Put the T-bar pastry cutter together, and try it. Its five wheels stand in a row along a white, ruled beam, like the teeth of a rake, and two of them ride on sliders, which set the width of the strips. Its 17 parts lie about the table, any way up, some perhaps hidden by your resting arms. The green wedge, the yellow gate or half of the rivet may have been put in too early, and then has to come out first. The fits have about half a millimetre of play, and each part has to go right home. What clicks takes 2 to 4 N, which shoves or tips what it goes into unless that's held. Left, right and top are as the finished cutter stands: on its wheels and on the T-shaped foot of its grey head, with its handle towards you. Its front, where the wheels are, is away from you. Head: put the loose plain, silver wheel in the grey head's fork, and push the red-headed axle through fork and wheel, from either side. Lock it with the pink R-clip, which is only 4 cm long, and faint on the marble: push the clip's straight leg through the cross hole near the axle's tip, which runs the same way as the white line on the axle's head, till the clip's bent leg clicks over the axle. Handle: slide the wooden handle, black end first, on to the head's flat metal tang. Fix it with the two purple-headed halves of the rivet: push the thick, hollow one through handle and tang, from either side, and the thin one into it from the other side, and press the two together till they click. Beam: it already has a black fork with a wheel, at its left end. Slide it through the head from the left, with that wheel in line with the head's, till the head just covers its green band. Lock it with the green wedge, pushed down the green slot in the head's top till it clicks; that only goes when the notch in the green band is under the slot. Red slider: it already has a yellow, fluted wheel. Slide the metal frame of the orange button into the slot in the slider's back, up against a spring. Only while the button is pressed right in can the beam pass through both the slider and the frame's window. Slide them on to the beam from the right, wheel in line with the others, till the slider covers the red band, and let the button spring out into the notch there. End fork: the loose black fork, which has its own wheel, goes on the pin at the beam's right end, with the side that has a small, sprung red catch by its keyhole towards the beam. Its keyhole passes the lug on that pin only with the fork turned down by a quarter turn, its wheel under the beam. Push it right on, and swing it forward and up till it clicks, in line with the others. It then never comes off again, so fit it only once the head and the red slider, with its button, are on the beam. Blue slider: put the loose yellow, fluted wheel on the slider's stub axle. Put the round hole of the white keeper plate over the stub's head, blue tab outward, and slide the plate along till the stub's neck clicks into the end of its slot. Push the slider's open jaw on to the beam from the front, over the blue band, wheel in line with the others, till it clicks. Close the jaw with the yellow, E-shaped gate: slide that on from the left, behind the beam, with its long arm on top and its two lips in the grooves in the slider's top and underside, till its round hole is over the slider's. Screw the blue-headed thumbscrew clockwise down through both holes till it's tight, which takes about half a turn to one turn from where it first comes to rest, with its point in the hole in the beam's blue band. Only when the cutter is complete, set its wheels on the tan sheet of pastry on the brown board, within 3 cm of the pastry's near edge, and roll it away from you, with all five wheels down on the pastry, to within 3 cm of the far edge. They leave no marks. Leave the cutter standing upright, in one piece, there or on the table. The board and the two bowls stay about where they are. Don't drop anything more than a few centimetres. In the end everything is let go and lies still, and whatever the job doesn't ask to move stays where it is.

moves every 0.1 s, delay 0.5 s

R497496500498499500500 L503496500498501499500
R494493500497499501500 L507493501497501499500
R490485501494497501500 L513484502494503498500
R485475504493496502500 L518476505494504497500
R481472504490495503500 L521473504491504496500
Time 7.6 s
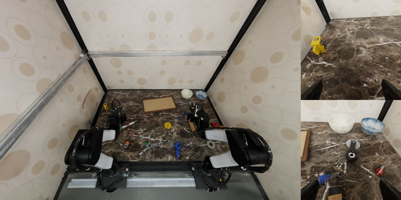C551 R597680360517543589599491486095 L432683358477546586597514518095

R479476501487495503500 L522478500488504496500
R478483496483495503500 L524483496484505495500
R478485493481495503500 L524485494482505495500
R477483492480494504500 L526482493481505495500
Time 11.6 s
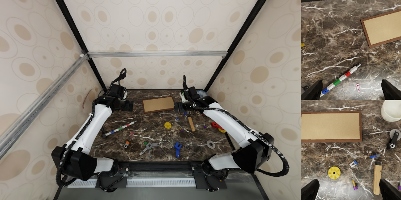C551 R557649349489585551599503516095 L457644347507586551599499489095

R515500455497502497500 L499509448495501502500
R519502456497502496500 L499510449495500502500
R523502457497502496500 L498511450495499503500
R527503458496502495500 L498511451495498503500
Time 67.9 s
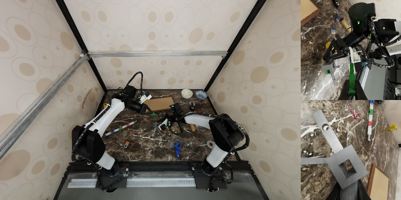C551 R517683337423563503452438563021 L504641335583556496544431442010

R491477499502497508490 L484558506486491521491
R492477500503497508490 L488547506489492517491
R492477500502497508490 L495523503495496509491
R492477500502497508490 L497511502498497505491
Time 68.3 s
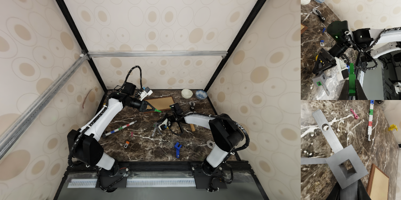C551 R517683337423563503452438563021 L508627334591540495526432431010

R492477500502497508490 L495517504496496508491
R492477500502497508490 L493531508493493512491
R492477500502497508490 L492547513489490517491
R492478500503497508490 L491556516487489519491
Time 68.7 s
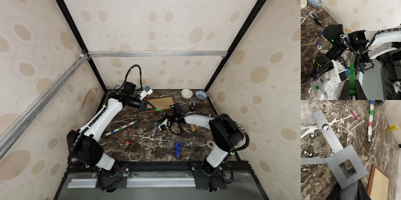C551 R517683337423563503452438562021 L509625333593537494522432430010

R494480500503498507490 L491558516486488520491
R496485501502499505490 L491559516486488521491
R497490500501499504490 L490559517486488521491
R498493500500499503490 L490560517486488521491
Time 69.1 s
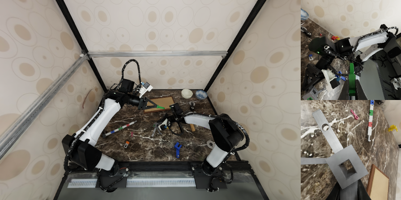C551 R517683337422562503452438562021 L511614330596526490510437423010

R498493501 L490560517486488521491
R498494501 L490560517486488521491
R498494501 L490560517486488521491
R499495501 L490560517486488522491
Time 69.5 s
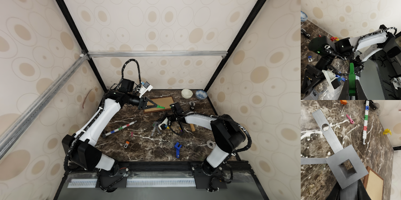C551 R516679337420559503454435560021 L511614330596526490509437423010

R499495501 L490560517486488522491
R499495501 L490560517486487522491
R499495501 L490560517485487522491
R499495501 L490560517485487522491
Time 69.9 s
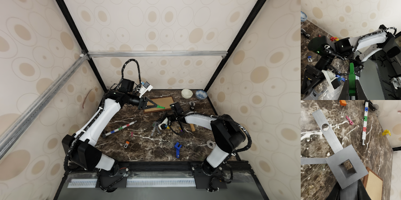C551 R516679337419559502454435560021 L511614330596525490508437423010

R499496501 L490560517485487522491
R499496501 L490560517485487522491
R500497501 L490560517485487522491
R500497501 L490559517486487521491
R500498501 L491554517488488520491
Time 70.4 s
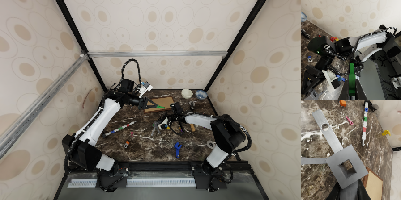C551 R515678337419558502454434560021 L511614330596525490508438422010

R500498501 L491541514493489518491
R500498501 L491530512497490516491
R500498501 L491528512497491515491
R500498501 L491527511497491515491
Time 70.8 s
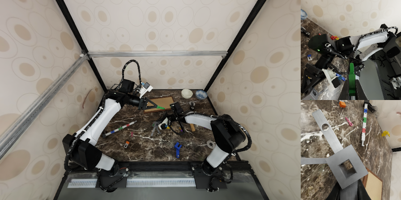C551 R515678337418558501455434560021 L511618330595528489511433426010

R500498501 L491527511497491514491
L492526512498491514491
L492526512498491514491
L492526512498491514491
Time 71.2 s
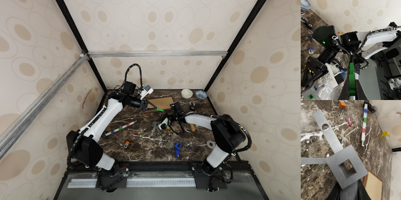C551 R515678337418558501455434560021 L511622331595531489514431429010

L491526512498491514491
L491526512498491514491
L492526512498491514491
L492526511498491514491
L492526512498491514491
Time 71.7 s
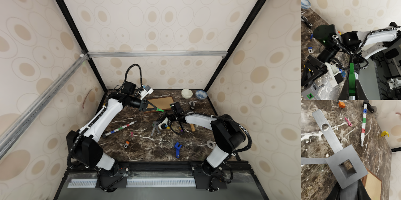C551 R515678337418557502455434560021 L510622331595531489515430430010

L500500500500500500491
hold
L499502502
L498509506500496506491
L497513508500494508491
L497515509501494509491
L497515510501493509491
L497516510501493510491
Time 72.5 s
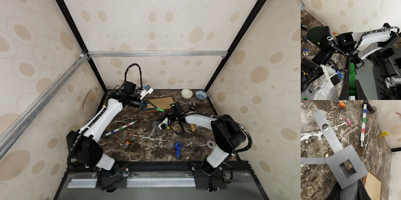C551 R515678337418557502455434560021 L511619329596524485507429430010

L496516510501493510491
L496517509500493510491
L496516509500493510491
L496517509500493510491
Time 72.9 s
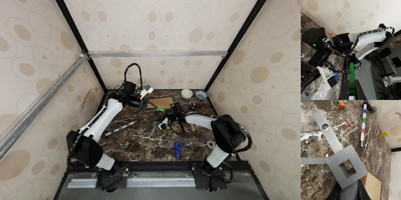C551 R515678337418557502455434560021 L511618329596523484505429430010

L496517509500493510491
L496517509500493510491
L496517509500493510491
L496517510500493510491
L496517509500493510491
L497516509501493510491
L497516509501493510491
L497516509501493510491
L497515509501494509491
L497515509500494509491
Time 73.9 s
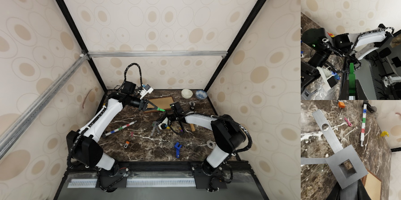C551 R515678337418557502455434560021 L511618329596522484505429430010

L497515508500494509491
L497515509501494509491
L497514509501494509491
R501500495498502497490 L497515509501494509491
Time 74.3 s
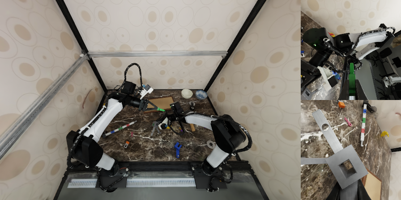C551 R515678337418557502455434560021 L511618329596523484506429430010

R502499490495503495490 L497514509501494509491
R506500482490506490490 L497514509501494509491
R508504474486508485490 L497514509501494509491
R510508469482509482490 L497514509501494509491
R512511469481511480490 L497514509501494509491
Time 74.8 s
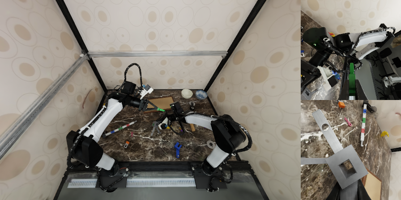C551 R515677337418557502455434560021 L511618329596523484506428430010

R513513470480512479490 L497513509502494508491
R514514470481512478490 L498510508502495506491
R515515470481512478490 L498507507502496505491
R516516469481512478490 L499506505502497504491
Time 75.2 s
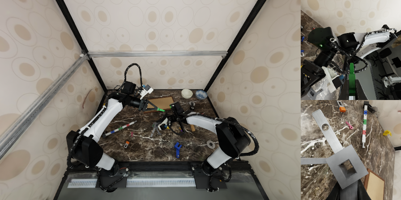C551 R515674330422563500453443567021 L511619329596524484507428431010

R516519469481512478490 L499505505502497503491
R516521469481512478490 L499505505502498503491
R515528473484510480490 L499505505501498503491
R514533478486509482490 L499505504501498503491
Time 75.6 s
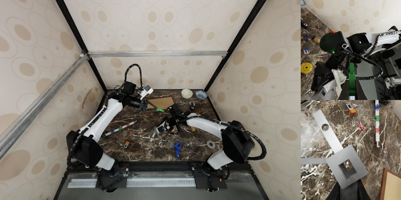C551 R517676321433574494452463580021 L511621330595528487511429431010

R513537482489507485490 L499504504502498503491
R514538484490505486490 L499504505502498503491
R513537488493503488490 L499504505502498503491
R509532493496502491490 L499504505502498503491
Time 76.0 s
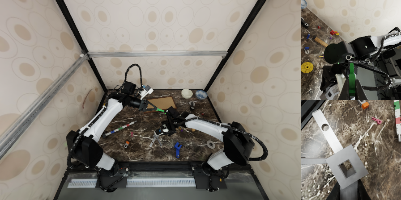C551 R519679312445583486456485588021 L511621330595528487512429431010

R508530495497501493490 L499504505502498503491
R507529495498500494490 L499504505502498503491
R507526495498500494490 L499504505502498503491
R507525496498499494490 L500504506502498503491
